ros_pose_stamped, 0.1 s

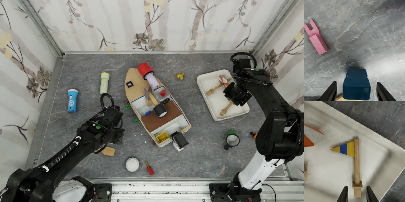R 392 -349 79, 11 -17 -98, -73 -69 4, 26. L 235 205 54, 26 -5 -96, -24 -97 -2, 61. Camera 2 36 858, 45 0 -89, 0 -100 0
right_pose: {position: {x: 0.3916, y: -0.3494, z: 0.0792}, orientation: {x: 0.914, y: -0.392, z: 0.086, w: 0.059}}
right_gripper: {position: 0.0260}
left_pose: {position: {x: 0.2355, y: 0.2052, z: 0.0542}, orientation: {x: 0.984, y: -0.120, z: 0.134, w: 0.008}}
left_gripper: {position: 0.0613}

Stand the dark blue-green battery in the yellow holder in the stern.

right_pose: {position: {x: 0.3914, y: -0.3494, z: 0.0792}, orientation: {x: 0.914, y: -0.392, z: 0.086, w: 0.058}}
right_gripper: {position: 0.0267}
left_pose: {position: {x: 0.2355, y: 0.2053, z: 0.0545}, orientation: {x: 0.984, y: -0.120, z: 0.134, w: 0.009}}
left_gripper: {position: 0.0583}
